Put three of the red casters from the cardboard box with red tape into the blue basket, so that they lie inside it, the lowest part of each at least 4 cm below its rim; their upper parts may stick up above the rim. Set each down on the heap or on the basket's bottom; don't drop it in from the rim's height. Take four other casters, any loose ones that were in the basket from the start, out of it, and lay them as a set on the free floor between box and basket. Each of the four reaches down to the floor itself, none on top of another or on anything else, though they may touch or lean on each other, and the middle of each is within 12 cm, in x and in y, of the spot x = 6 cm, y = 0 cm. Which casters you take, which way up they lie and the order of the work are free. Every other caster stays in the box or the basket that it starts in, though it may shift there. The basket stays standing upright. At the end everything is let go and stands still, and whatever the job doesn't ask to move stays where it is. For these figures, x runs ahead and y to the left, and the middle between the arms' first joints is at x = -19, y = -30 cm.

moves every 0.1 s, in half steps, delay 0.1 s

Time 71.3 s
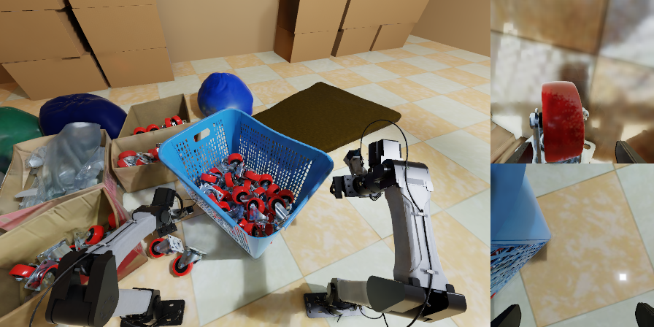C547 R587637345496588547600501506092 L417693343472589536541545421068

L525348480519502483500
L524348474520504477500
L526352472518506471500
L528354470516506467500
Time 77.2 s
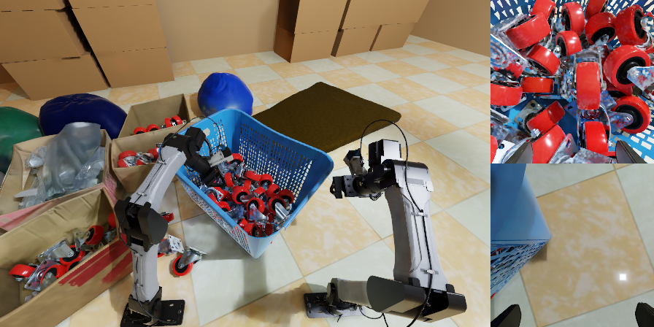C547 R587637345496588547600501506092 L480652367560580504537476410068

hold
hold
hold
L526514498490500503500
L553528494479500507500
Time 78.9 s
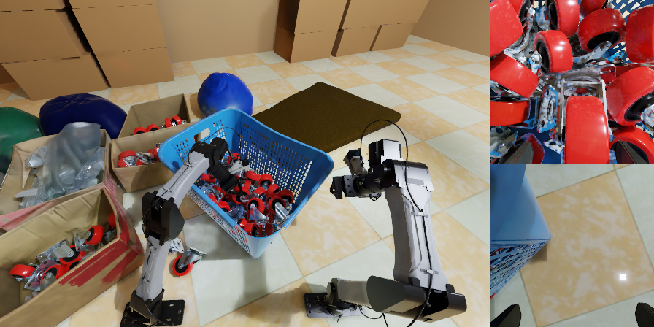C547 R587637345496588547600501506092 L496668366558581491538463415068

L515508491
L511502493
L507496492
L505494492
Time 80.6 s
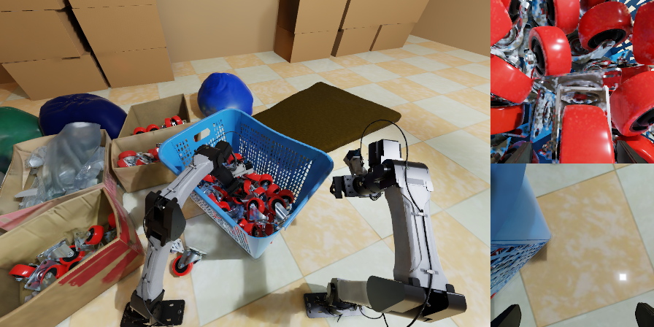C547 R587637345496588547600501506092 L498671365556582490539463416068

L498486500
L500486500
L500486500
L500486500
L500486500
L500486500
L500486500
L500486500
L500486500
L500488500504500498460
L500486500504500498460
L498490504504500500460
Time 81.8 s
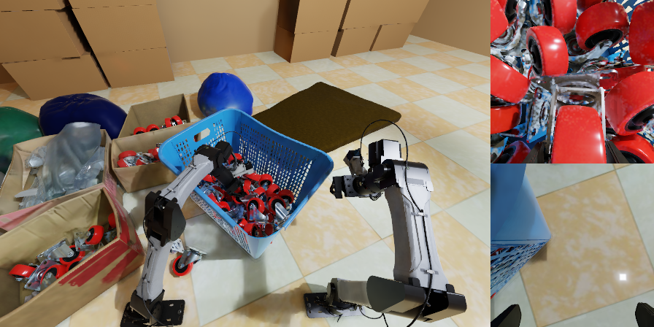C547 R587637345496588547600501506092 L498671364556582489539462416048

L496490506504498500460
L496490506504498498460
L496490506
L496490506
L500470502506500494490
L502448502511500489490
L504412498515500483490
L508378495522502475490
L505332490530502468490
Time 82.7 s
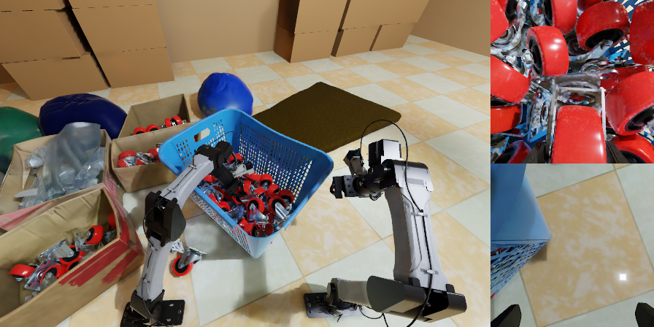C547 R587637345496588547600501506092 L498670364555583490539463416048

L505340486526502470490
L504314476529506464490
L506348474520506467490
L508384478516506471490
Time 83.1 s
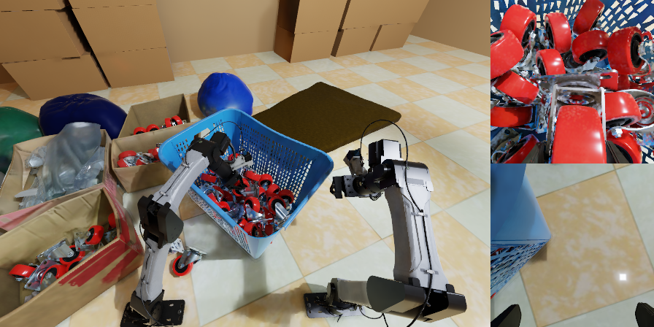C547 R587637345496588547600501506092 L498656365559580499538471412048

L503418482510506477490
L503438486507506482490
L503442488507504482490
L505444492507504482490
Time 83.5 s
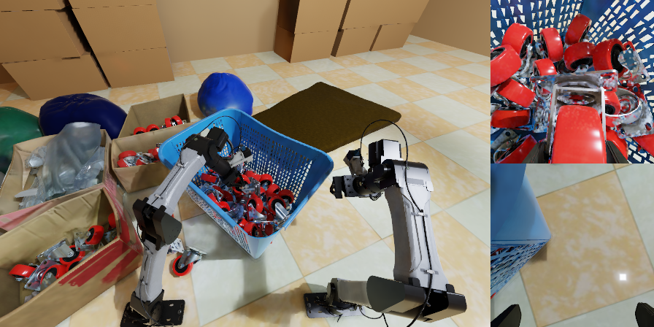C547 R587637345496588547600501506092 L498650363562578500537471411048

L505446492507504482490
L505446492507504482490
L505446492507504482490
L505446492507504482490
L505446492507504482490
L505446492507504482490
L505448492507504484490
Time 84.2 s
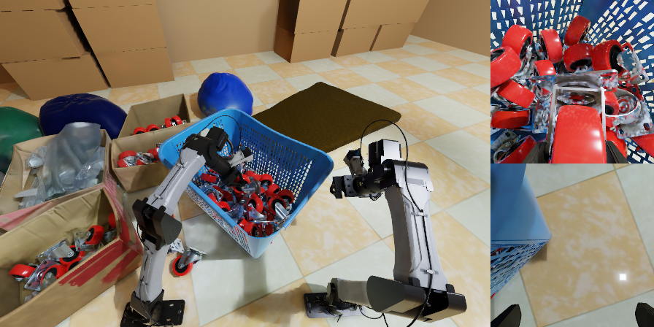C547 R587637345496588547600501506092 L499650363563578500536471411048

L503456492507504486490
L501468492505504490490
L500482494502502494490
L500490496
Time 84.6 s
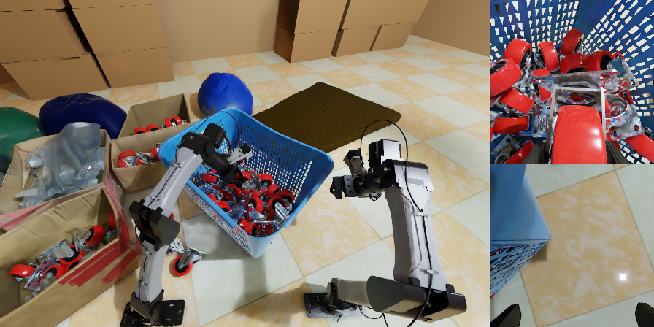C547 R587637345496588547600501506092 L499645363567574502534471410048

L500492498
L500492496
L500492498
L500492498
L500492498
L500492498
L500492498
L500492498
L487462489508498497490
L471432478514494497490
L452398465522490496490
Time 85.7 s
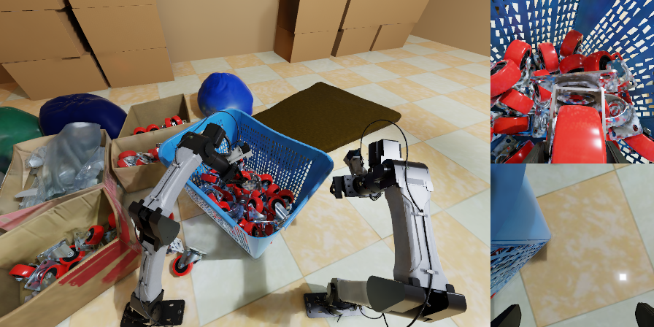C547 R587637345496588547600501506092 L499643362567574503534472410048

L441380456528484498490
L433382449528482498490
L431400449524478502490
L425422453522476506490
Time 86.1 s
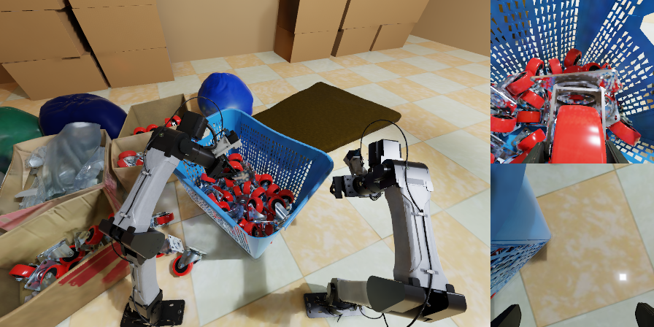C547 R587637345496588547600501506092 L490620354570568520538487408048

L419436458519472509490
L420458464517472511490
L426474471513474511490
L431482477511476513490
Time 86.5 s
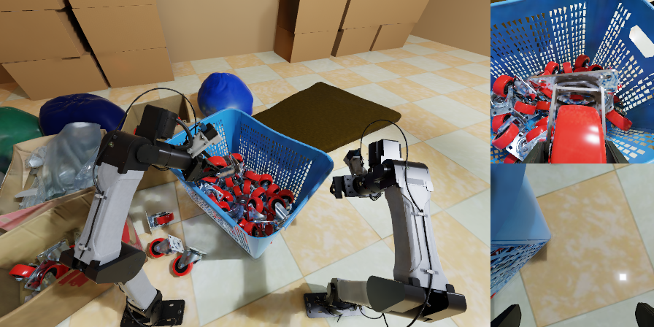C547 R587637345496588547600501506092 L478605343568564537548500412048

L454502497503480512490
L452510497503480512490
L442506492507480513490
L429500479509478513490
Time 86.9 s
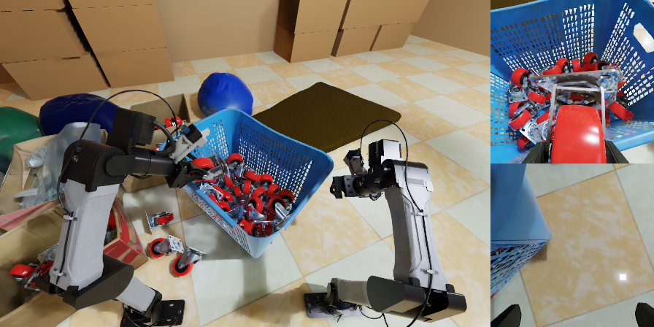C547 R587637345496588547600501506092 L470600337563563545554506416048

L447502486509484513490
L449510484507484515490
L443522486503482516490
L429528485503478518490
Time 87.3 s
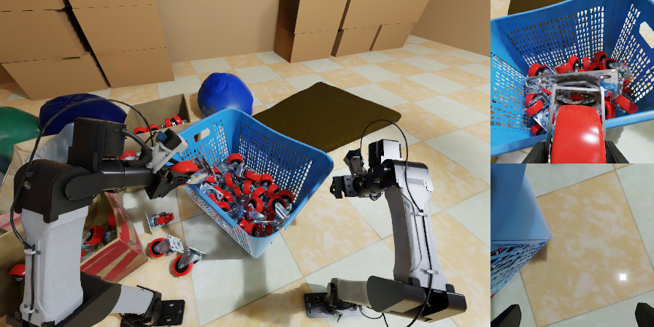C547 R587637345496588547600501506092 L461596329559559555560514421048

L446526496501482516490
L448532494501484516490
L442544492499484518490
L431552487499480520490
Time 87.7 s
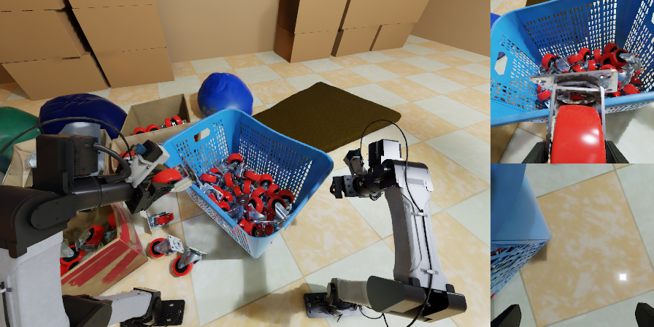C547 R587637345496588547600501506092 L452596322551558563566520428048

L452540497499488516490
L463556507495492516490
L464580522489494515490
L456596531487492517490
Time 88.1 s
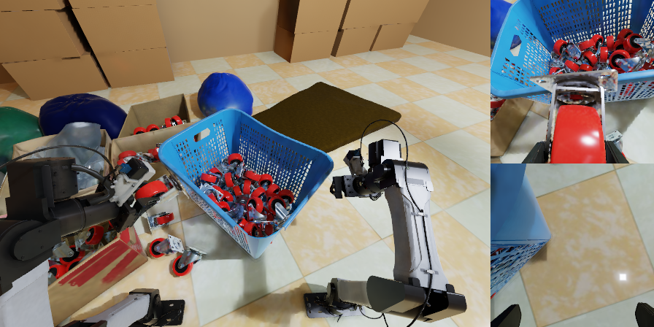C547 R587637345496588547600501506092 L444601316542559569570526434048

L461598541487494515490
L469598546489498513490
L474602550487500509490
L481578541487500507490
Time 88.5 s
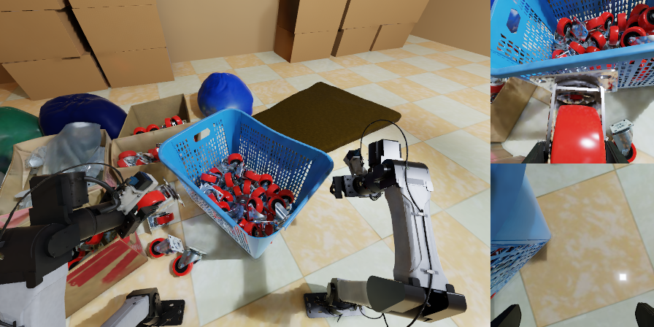C547 R587637345496588547600501506092 L438614318536563569572529436048

L483578541488502505490
L483584547492502505490
L482600551488500505490
L485582539486500505490
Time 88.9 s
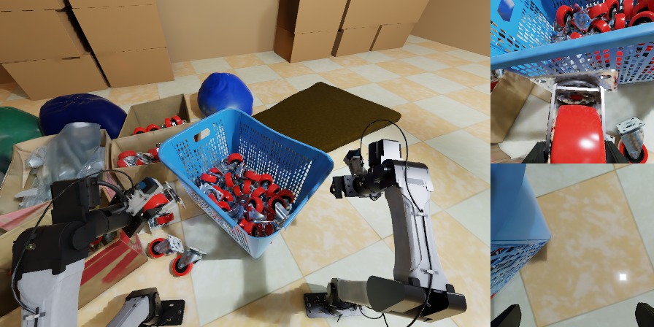C547 R587637345496588547600501506092 L436624323535565568571530436048

L487582537486500505490
L485586543490498505490
L485604547488498505490
L488588535486498505490
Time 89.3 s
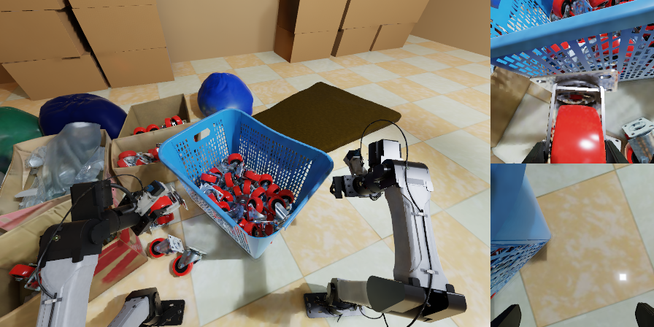C547 R587637345496588547600501506092 L435634328535566567570529435048

L490586533487498507490
L491588539489498507490
L491606543487498507490
L492590530483498507490
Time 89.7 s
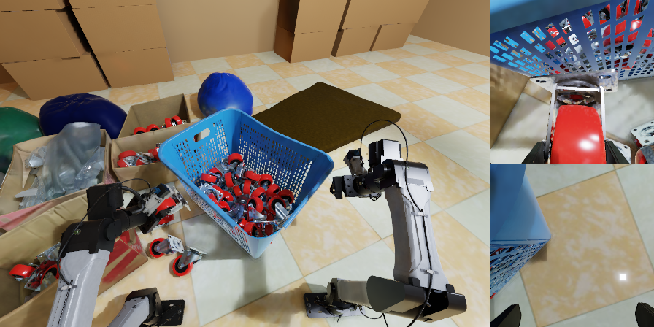C547 R587637345496588547600501506092 L435644333534567566569530434048

L496592532483496507490
L499594540487498507490
L501610546486496505490
L498598530482494505490
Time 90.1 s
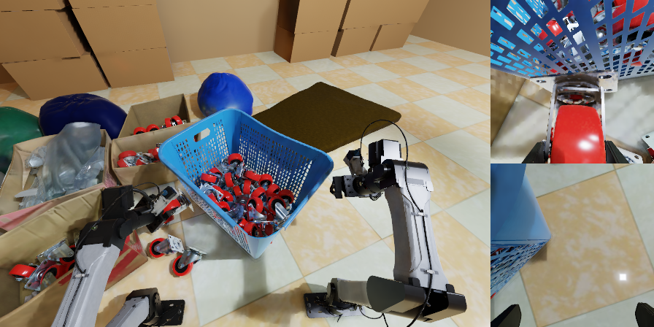C547 R587637345496588547600501506092 L435653338534567566568531433048

L500598526482494505490
L506598532486494505490
L507612539483494507490
L503598520479492507490
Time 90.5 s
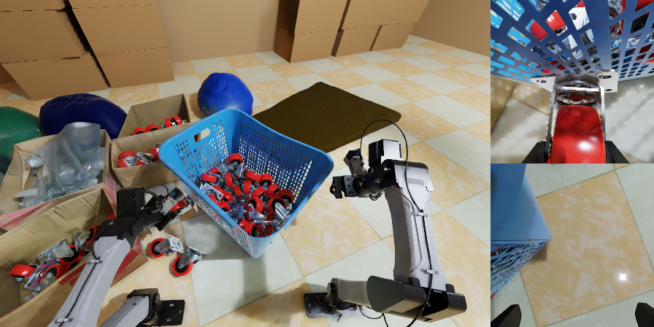C547 R587637345496588547600501506092 L437663344534568565567531433048

L495600508481490507490
L492592503485492507490
L492598501485492507490
L492596495483492507490
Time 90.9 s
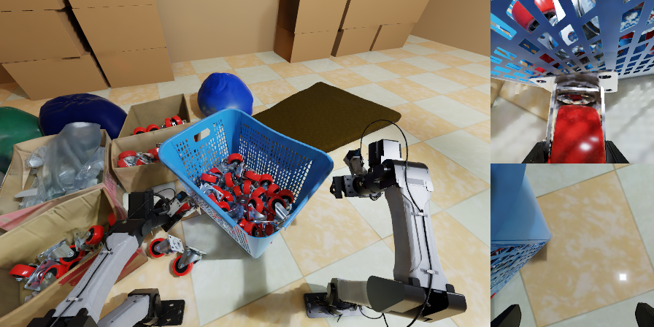C547 R587637345496588547600501506092 L438673346533570563568529432048

L494576496486494505490
L492568495486494505490
L494562498488494505490
L492564493488494505490
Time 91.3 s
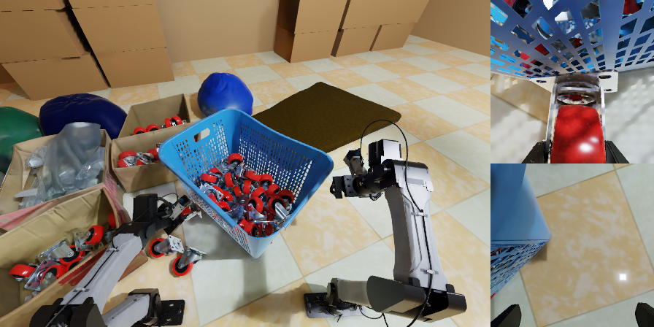C547 R587637345496588547600501506092 L438680346532571562568528432048

L493564491486494505490
L492562493488494505490
L492560493488494505490
L493560491488494505490
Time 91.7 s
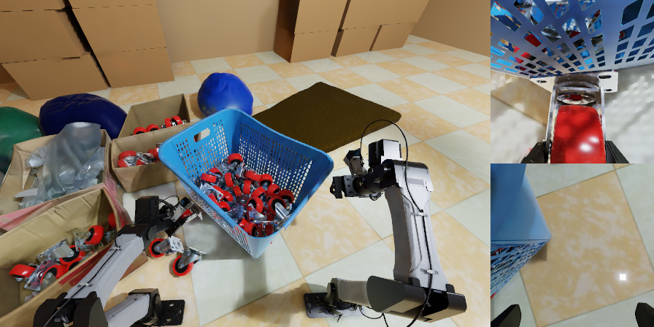C547 R587637345496588547600501506092 L438684346532572562568528432048

L493556491487494507490
L492550493487494507490
L492544493488496505490
L494542494488496505490
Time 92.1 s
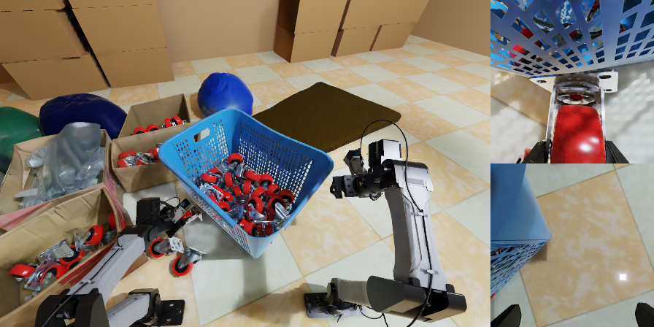C547 R587637345496588547600501506092 L438686346532572561568528432048

L494540494490496505490
L494538494490496505490
L494538494490496505490
L494538494490494505490
L494538494490494505490
L492538493490496505490
L492538493490496505490
L492538493490496505490
L492538493490496505490
L492538493490496505490
L492538493490496505490
L492538493490494505490
L492538493490494505490
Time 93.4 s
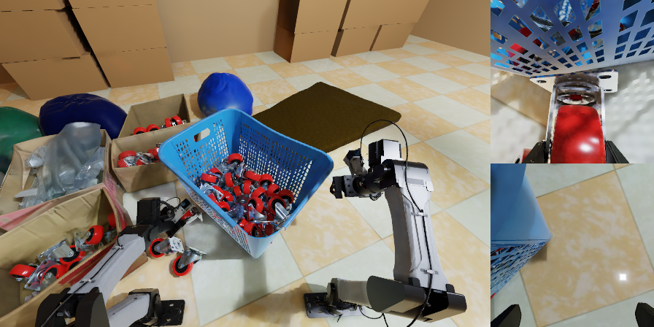C547 R587637345496588547600501506092 L438686346531573561568527432048

L494534494492496505490
L496528496494496504490
L496528496494496504490
L496528494492496503490
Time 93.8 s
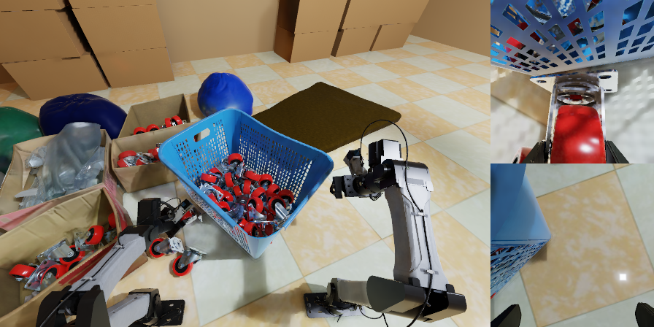C547 R587637345496588547600501506092 L437687346531573561569527432048

L496528494492496503490
L496528494492498503490
L496528494492498503490
L496528494492498503490
L496526494492496503490
L496532494492496503490
L496534494494498504490
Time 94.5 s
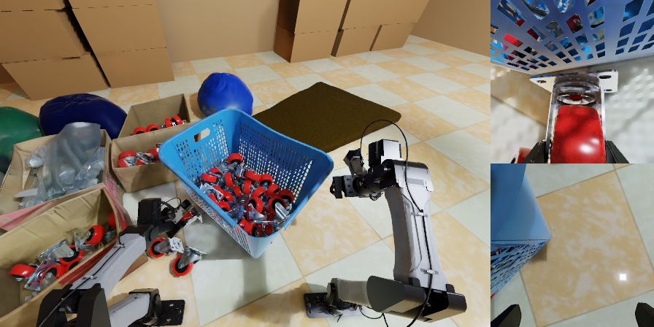C547 R587637345496588547600501506092 L437689346530574560569527432048

L498532496496498504490
L498534496
L498534496
L496534494494498502490
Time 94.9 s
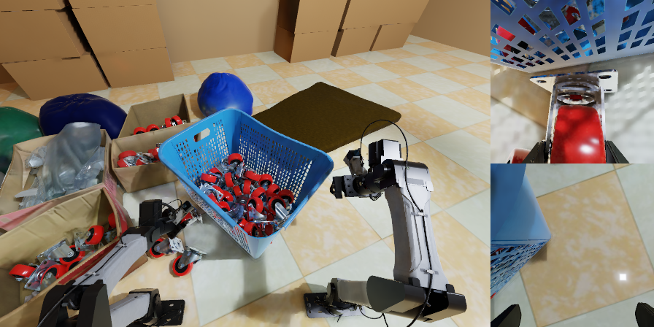C547 R587637345496588547600501506092 L437691346530574560569527433048

L497538490492498501490
L497544488490498501490
L497546486490498501490
L497552482488498501490
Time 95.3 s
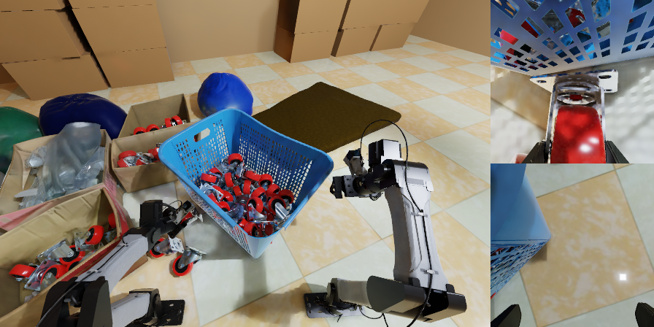C547 R587637345496588547600501506092 L437691348530572563568529433048

L497556480486496503490
L498558478484496503490
L500500500500500500490
L500500500
